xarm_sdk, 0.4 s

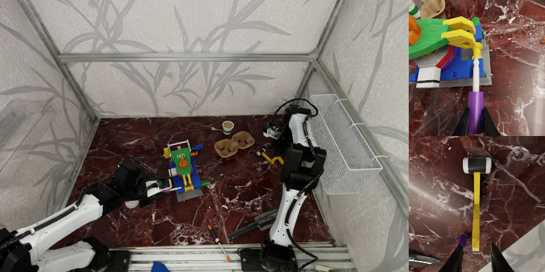R 415 -418 108, -1 1 -100, 58 -82 -1, 34. L 224 93 121, 33 -62 -71, -94 -24 -24, 16. Camera -121 -72 892, 63 0 -78, -1 -100 0
right.set_servo_cartesian([414.5, -417.6, 107.6, -179.4, 0.1, 35.4])
right.set_gripper_position(305)
left.set_servo_cartesian([223.9, 93.1, 121.4, -161.6, -41.3, -88.3])
left.set_gripper_position(147)

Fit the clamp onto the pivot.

right.set_servo_cartesian([414.2, -417.6, 107.3, -179.4, 0.2, 35.3])
right.set_gripper_position(308)
left.set_servo_cartesian([235.3, 87.8, 134.7, -158.7, -42.5, -89.7])
left.set_gripper_position(0)
